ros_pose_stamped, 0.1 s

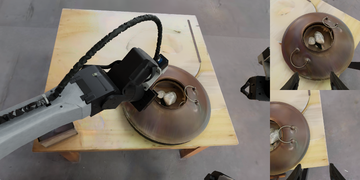R 273 -421 236, 46 -4 -88, -9 -100 0, 47. L 283 -96 216, 41 -52 -75, -79 -62 -1, 53. Camera 3 -1 704, 50 -10 -86, -5 -99 9
right_pose: {position: {x: 0.2727, y: -0.4207, z: 0.2362}, orientation: {x: 0.970, y: -0.044, z: 0.240, w: 0.012}}
right_gripper: {position: 0.0475}
left_pose: {position: {x: 0.2833, y: -0.0958, z: 0.2164}, orientation: {x: 0.840, y: -0.410, z: 0.322, w: 0.153}}
left_gripper: {position: 0.0533}

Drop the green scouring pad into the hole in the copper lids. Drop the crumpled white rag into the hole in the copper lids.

right_pose: {position: {x: 0.2726, y: -0.4207, z: 0.2363}, orientation: {x: 0.970, y: -0.043, z: 0.240, w: 0.012}}
right_gripper: {position: 0.0478}
left_pose: {position: {x: 0.2827, y: -0.0956, z: 0.2137}, orientation: {x: 0.841, y: -0.411, z: 0.318, w: 0.151}}
left_gripper: {position: 0.0544}
